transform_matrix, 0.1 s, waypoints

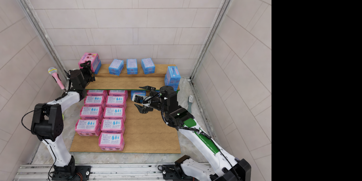R 306 -77 313, 61 74 -30, -68 29 -67, 92. L 592 251 275, 99 -13 -2, -2 1 -100, 92. Camera -105 -59 860, 64 0 -77, -1 -100 -1
right matrix: 0.407 -0.684 0.605 0.306 -0.608 0.292 0.739 -0.077 -0.682 -0.669 -0.297 0.313; gripper: 0.092
left matrix: -0.134 -0.018 0.991 0.592 -0.991 0.005 -0.134 0.251 -0.003 -1.000 -0.019 0.275; gripper: 0.092

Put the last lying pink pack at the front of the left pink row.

right matrix: 0.406 -0.684 0.606 0.306 -0.610 0.291 0.737 -0.077 -0.681 -0.669 -0.299 0.313; gripper: 0.093
left matrix: -0.132 -0.004 0.991 0.592 -0.991 0.005 -0.132 0.251 -0.004 -1.000 -0.004 0.275; gripper: 0.093
